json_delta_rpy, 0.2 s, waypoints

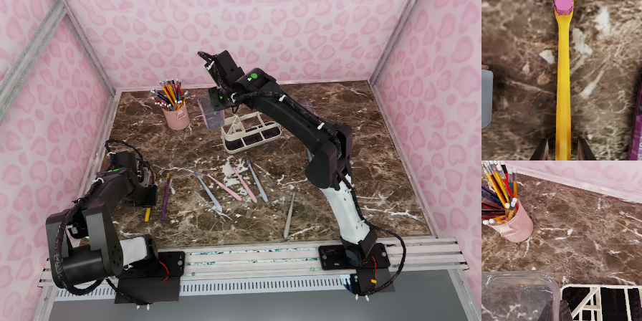R 443 75 241, 65 29 -71, 36 -93 -5, 5. L 201 337 16, 20 0 -98, 0 -100 0, 23. Camera -176 21 847, 53 0 -85, -4 -100 -2

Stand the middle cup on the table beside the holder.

{"right": {"position": {"x": -7.9, "y": 26.2, "z": -11.0}, "rotation": {"roll": 0.5, "pitch": -1.3, "yaw": -2.0}, "grip": 0.00}, "left": {"position": {"x": 0.1, "y": 0.0, "z": 0.0}, "grip": 0.26}}
